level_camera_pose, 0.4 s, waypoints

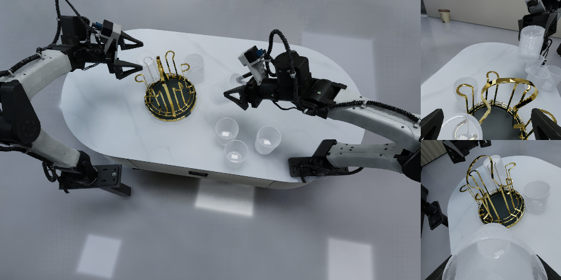R 60 622 395, -83 44 34, 50 33 80, 76. L -233 624 513, 98 19 8, 9 -7 -99, 93. Camera 854, -1 94 35, 100 2 0
R515656349417544534550533580076 L442656378598519508509493401093

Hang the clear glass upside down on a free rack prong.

R510640347409522536541536584069 L443648375598514517518492402094
